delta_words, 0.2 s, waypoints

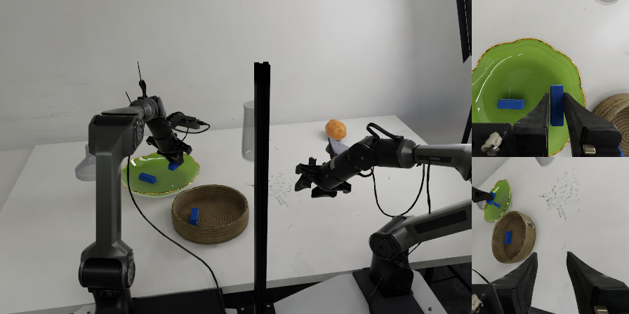R 163 610 895, -45 74 50, 88 48 8, 42. L -191 655 1128, 19 91 36, 89 0 -46, 18. Camera 747, -1 50 87, 100 2 0

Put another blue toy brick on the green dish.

R right 0 tipaway 0 close 1 L left 16 down 2 away 28 tipaway 0 close 15
